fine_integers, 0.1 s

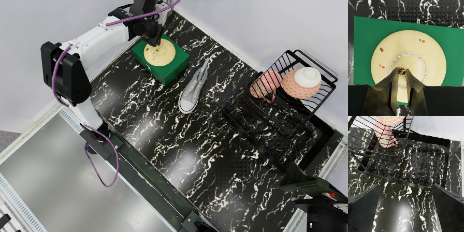R 335 -285 346, 92 19 -34, 20 -98 -2, 84. L 469 383 143, 62 6 -78, 6 -100 -2, 11. Camera 149 -5 763, 18 16 -97, 67 -74 0
33526,-28454,34612,-24579,-2325,-17261,8360,46920,38270,14308,-29236,-806,-10280,1138

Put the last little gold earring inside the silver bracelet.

33523,-28442,34622,-24567,-2341,-17276,8360,46942,37435,13076,-29612,-268,-10140,0
